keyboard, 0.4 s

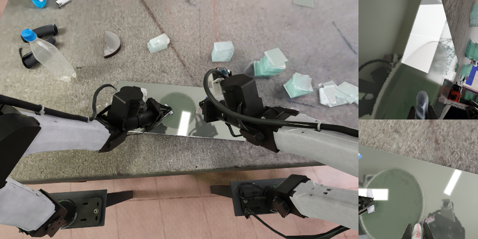R 96 499 245, -40 72 56, 91 28 30, 10. L -24 546 239, 67 57 46, 47 -82 33, 12. Camera 571, 3 93 35, 100 -3 0

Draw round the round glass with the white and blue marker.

R> a10 r1 s10 k1 q2 l2 x10 L> x12
